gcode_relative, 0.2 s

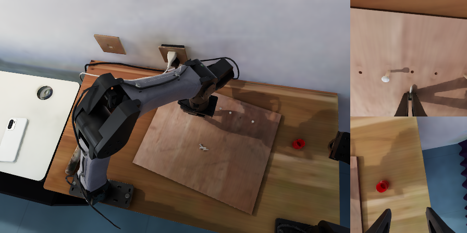R 236 -330 125, 32 -6 -95, -17 -99 0, 51. L 307 55 22, 1 -1 -100, -10 -100 1, 6. Camera 46 12 738, 31 16 -94, 21 -97 -10

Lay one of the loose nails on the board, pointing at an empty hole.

T1 G91 G1 X0.0 Y0.0 Z0.0 A0.0 B0.0 C0.0 S52.3
T2 G91 G1 X0.5 Y-0.1 Z-0.2 A0.0 B0.0 C0.0 S1.1
